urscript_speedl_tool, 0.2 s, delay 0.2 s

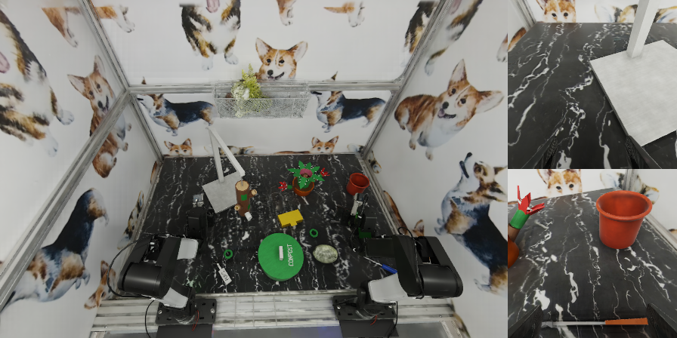R 410 825 491, 17 46 87, 98 3 -21, 95. L -234 827 491, -17 47 87, 99 6 15, 64. Camera 893, -1 75 66, 100 1 0

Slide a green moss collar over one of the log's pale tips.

speedl(in_tool([0.000, 0.000, 0.000, 0.00, 0.00, 0.00]), a=5) # right
rq_move(0) # right
speedl(in_tool([-0.057, 0.040, -0.105, 0.18, -0.12, -0.20]), a=5) # left
rq_move(85) # left
